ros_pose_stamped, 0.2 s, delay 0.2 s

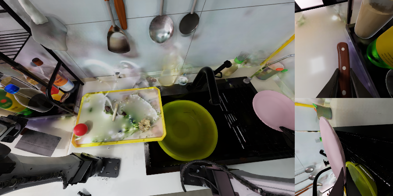R 193 -548 76, 86 15 -50, -49 -7 -87, 5. L 125 638 67, 10 70 -71, 99 -14 0, 26. Camera 66 -9 551, 46 7 -88, 7 -100 -4
right_pose: {position: {x: 0.1932, y: -0.5481, z: 0.0764}, orientation: {x: -0.659, y: 0.560, z: -0.321, w: 0.387}}
right_gripper: {position: 0.0049}
left_pose: {position: {x: 0.1247, y: 0.6375, z: 0.0671}, orientation: {x: -0.698, y: -0.605, z: -0.289, w: 0.251}}
left_gripper: {position: 0.0263}

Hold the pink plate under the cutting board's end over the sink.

right_pose: {position: {x: 0.1940, y: -0.5490, z: 0.0753}, orientation: {x: -0.658, y: 0.559, z: -0.323, w: 0.387}}
right_gripper: {position: 0.0000}
left_pose: {position: {x: 0.1266, y: 0.6365, z: 0.0739}, orientation: {x: -0.702, y: -0.597, z: -0.295, w: 0.254}}
left_gripper: {position: 0.0000}
